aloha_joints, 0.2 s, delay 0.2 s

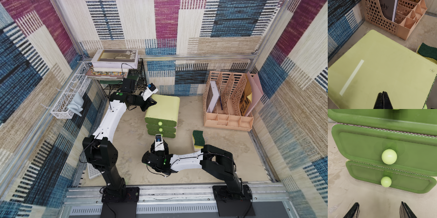R joints 75 119 71 -2 64 46, 268 90 102, 94 4 -35, 5 -100 1, 50. L joints -11 102 105 -52 41 38, 423 111 295, 34 -74 -58, -90 -43 1, 0. Camera -115 54 906, 63 0 -78, -2 -100 -2
[-0.190, 1.788, 1.826, -0.904, 0.721, 0.668, 0.00, 1.304, 2.069, 1.238, -0.030, 1.110, 0.797, 0.53]

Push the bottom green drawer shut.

done
